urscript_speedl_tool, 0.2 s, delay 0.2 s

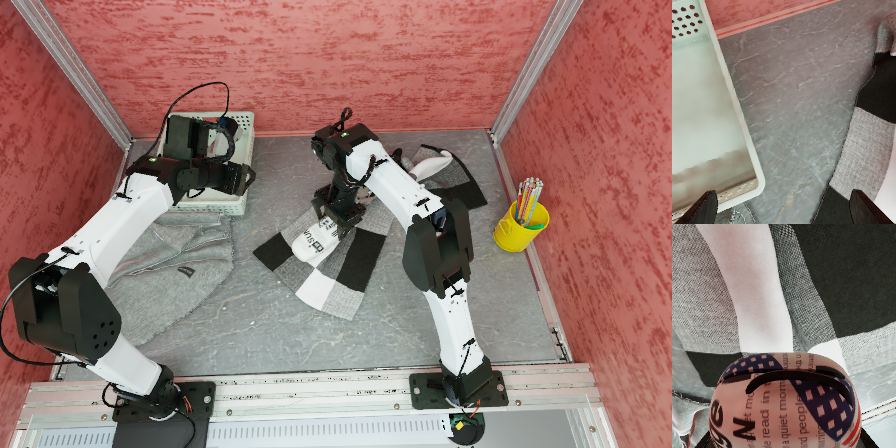R -6 735 423, -20 96 -18, 67 0 -74, 64. L -223 661 522, 26 75 61, 93 -2 -38, 77. Camera 868, 0 86 51, 100 0 0

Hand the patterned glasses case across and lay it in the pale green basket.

speedl(in_tool([0.000, 0.000, 0.000, 0.00, 0.00, 0.00]), a=5) # right
rq_move(98) # right
speedl(in_tool([-0.119, 0.210, -0.051, -0.28, 0.03, 0.38]), a=5) # left
rq_move(33) # left
